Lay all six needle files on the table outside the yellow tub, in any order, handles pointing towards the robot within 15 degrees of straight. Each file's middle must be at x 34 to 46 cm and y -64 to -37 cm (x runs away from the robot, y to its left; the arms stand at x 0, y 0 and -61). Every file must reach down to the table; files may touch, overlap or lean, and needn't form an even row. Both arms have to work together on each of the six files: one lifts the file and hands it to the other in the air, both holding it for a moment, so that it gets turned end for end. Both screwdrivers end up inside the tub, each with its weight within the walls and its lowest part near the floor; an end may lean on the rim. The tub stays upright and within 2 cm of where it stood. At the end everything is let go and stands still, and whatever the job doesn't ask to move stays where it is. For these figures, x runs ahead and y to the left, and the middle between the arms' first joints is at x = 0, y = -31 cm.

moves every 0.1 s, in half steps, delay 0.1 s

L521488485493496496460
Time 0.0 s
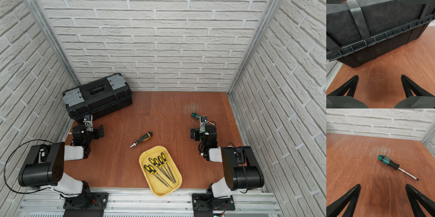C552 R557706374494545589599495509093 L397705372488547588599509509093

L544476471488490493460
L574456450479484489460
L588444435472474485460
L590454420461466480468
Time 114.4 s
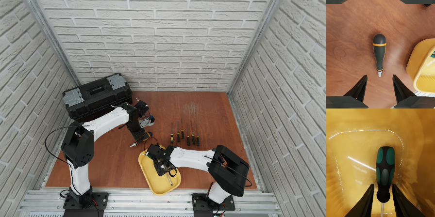C552 R503721313492599515589500547038 L468703354507600503559499419056

R499484497 L508520510504500498500
R501466494 L515538521509500494500
R504434490 L514564518508500495500
R506412487 L508590510
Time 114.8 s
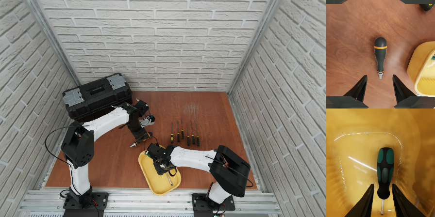C552 R502718314491598515589501546038 L469704356509599506559500419056

R536398495 L501594498496500502500
R570396501494500494500 L499592494492500505500
R620428512492498490500 L496576491491500506500
R652456522493496489500 L492564486491500506500
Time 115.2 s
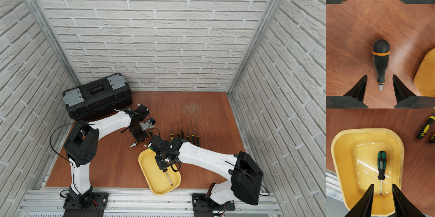C552 R505700316487597518589504545038 L469713356509599506559500419056

R665484523491492487500 L492550486491500506500
R665500519490486486500 L492542486492500505500
R642508514487482487500 L492538486492500505500
R618508510486478492500 L492536486492500505500
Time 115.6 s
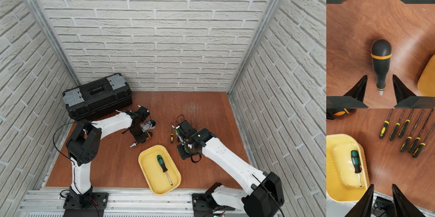C552 R532692325491597521593501537038 L469716356509599506559500419056

R584510501489474495500 L491534485492500505500
R560508498489474498500 L491534485491500506500
R528506494493476500500 L492530486492500505500
R505506492493482503500 L496520491495500504500
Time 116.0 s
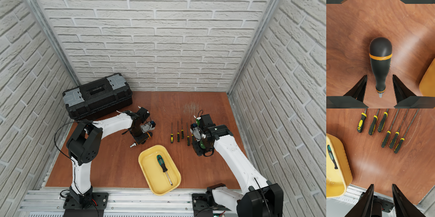C552 R548692328494598518592499540038 L469719355507600504559499419056

R494506491495486504500 L499508494
R491506492495490504500
R493506493495492504500
R493506493496494502500
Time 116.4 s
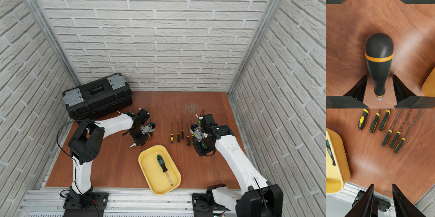C552 R549692328493598516589499545038 L468721354506600503559498419056

R494506494
R496504495
R499504497
R499504497
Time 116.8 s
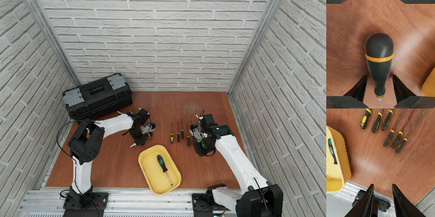C552 R548692327491598516589500546038 L468721354506600503559498419056

R501504498
R501504498
R501504498
R501504498
R501504498
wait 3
L499498502500500500460
L499498502500500500460
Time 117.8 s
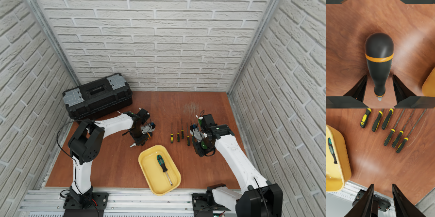C552 R548693327491599515589501547038 L468721354506600503559498419047

L500498500500500500463
L500498500500500500476
L500498500500500500476
L499498502500500500476
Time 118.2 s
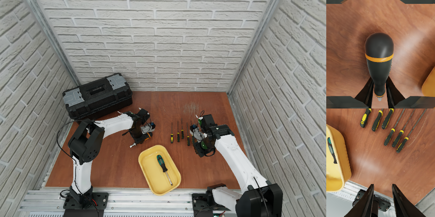C552 R548693327491599515589501547038 L468721354506600502559498419026

L494482494496500502490
L490464486494500506490
L487430483492500505490
L491400485495500504490
L495366492500494500490
L499340497504488498490
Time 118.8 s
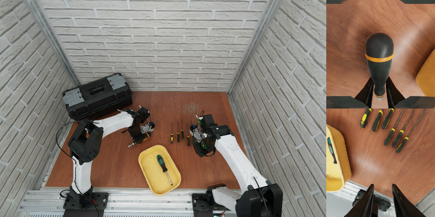C552 R548693327491599515589501547038 L467715352502600497559497419026

L513344480508462495490
L525362459509438496490
L535410425505420496490
L545446410503412495490
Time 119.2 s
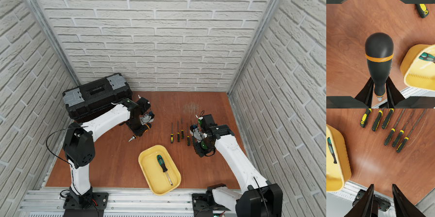C552 R548693327491599515589501547038 L470695351504600503572499431026

L542468406503406495490
L535482406504404498490
L532484411504402498490
L532482411506400499490
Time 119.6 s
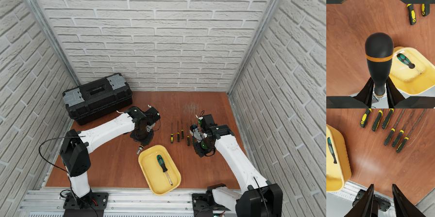C552 R548693327491599515589501547038 L479692335502600503593499463026

L531480413506400499490
L529480412506400499490
L531482413507402497490
L534482415507402497490
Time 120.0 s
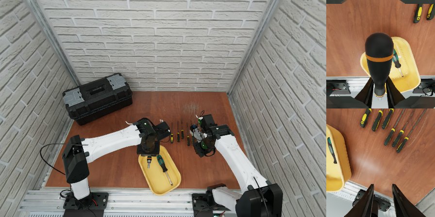C552 R548693327491599515589501547038 L486692322500600504600500499026

L542502422507412493490
L551522430506420490490
L541568462505448492490
L526610485505472496490
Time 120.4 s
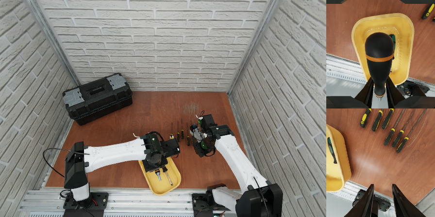C552 R548693327491599515589501547038 L494693306502600505592496539026

L504624500503486502490
L502612508504492500490
L505578510506496499490
L505556510507496497490
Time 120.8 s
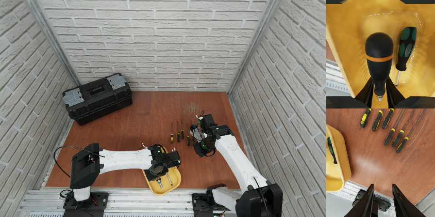C552 R548693327491599515589501547038 L494712303497600504589500546026

L500540507504498500490
L491532506505498503490
L490522505504498505490
L490514505504498505490
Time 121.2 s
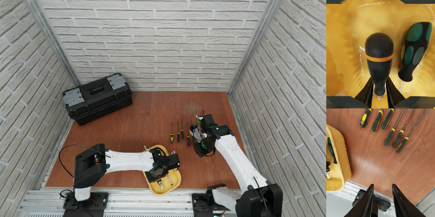C552 R548693327491599515589501547038 L494718303499600505589499546026

L491508506504498505490
L490506505504498505490
L488506504504498505490
L489504503504498505490
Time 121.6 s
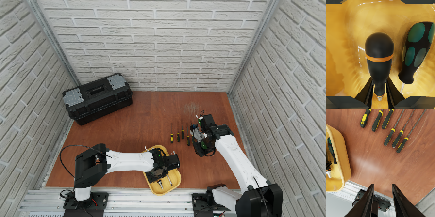C552 R548693327491599515589501547038 L494719303499600505589499546026

L492504502
L496500502
L496500502
hold
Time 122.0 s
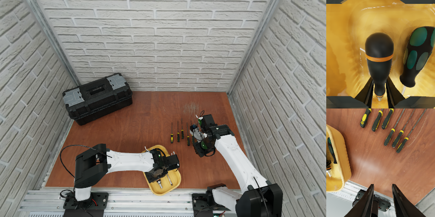C552 R548693327491599515589501547038 L493719304497600507588499547026

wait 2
L497500498499500502514
L498500499499500502514
L498500499499500502512
hold
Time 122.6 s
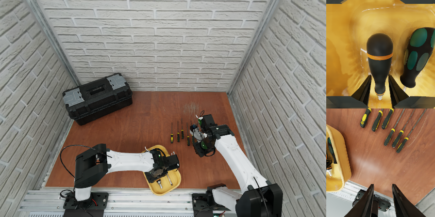C552 R548693327491599515589501547038 L493719304497600507588499547037

hold
hold
L504486498
L505470496
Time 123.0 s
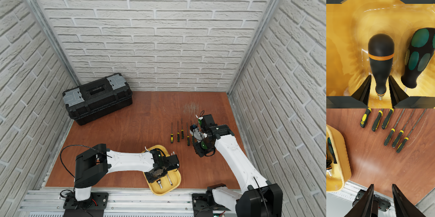C552 R548693327491599515589501547038 L493719304496600507588500547038

L505446496
L507426497
L502410497
L500398496
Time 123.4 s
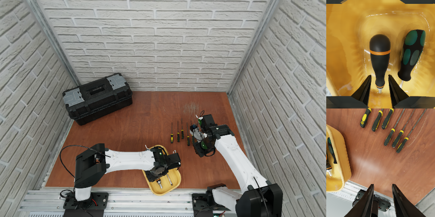C552 R548693327491599515589501547038 L493714304494600506588502548038

L497402493
L495412492
L491440492
L492462490
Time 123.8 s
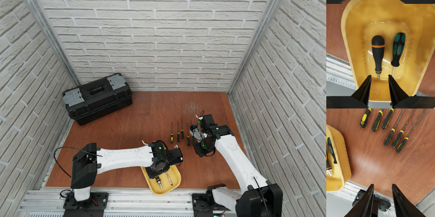C552 R548693327491599515589501547038 L494703304495600507588501548038

L494474491
L500476493499502494500
L503476495500502493500
L504476493501502491500
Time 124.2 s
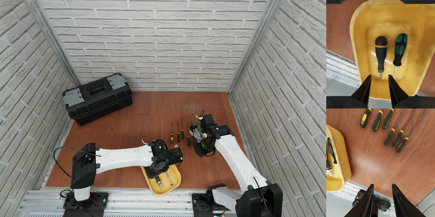C552 R548693327491599515589501547038 L493702304493600506588503548038

L505476496501502491500
L505482496500502493500
L502494497
L502502497
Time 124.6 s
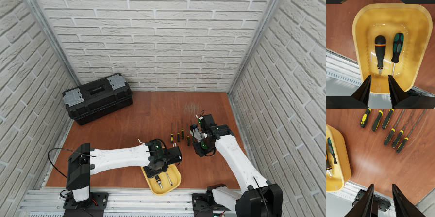C552 R548693327491599515589501547038 L493698304496600507588500548038

L502504497
L503504499
L503504499
hold
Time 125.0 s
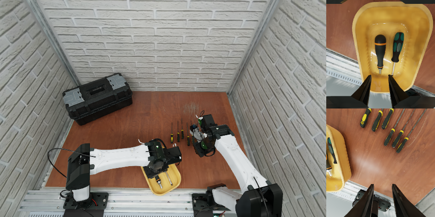C552 R548693327491599515589501547038 L493698303497600506588500548038

hold
hold
hold
hold
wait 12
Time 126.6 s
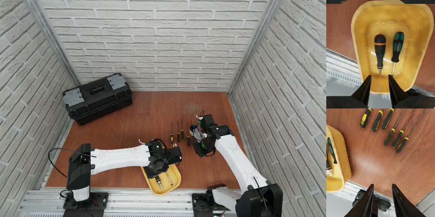C552 R548693327491599515589501547038 L494699303497600506588500548038

hold
hold
hold
hold
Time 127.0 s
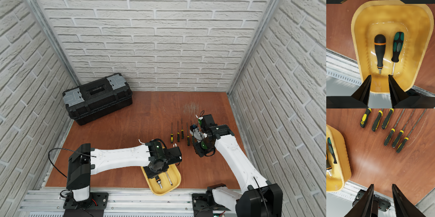C552 R548693327491599515589501547038 L494699303497600506588500548038

hold
hold
hold
hold
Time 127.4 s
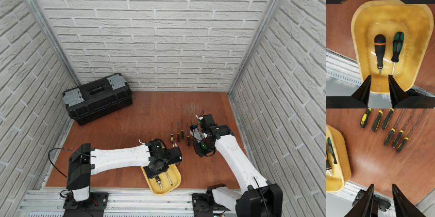C552 R548693327491599515589501547038 L494699303497600506588500548038

done
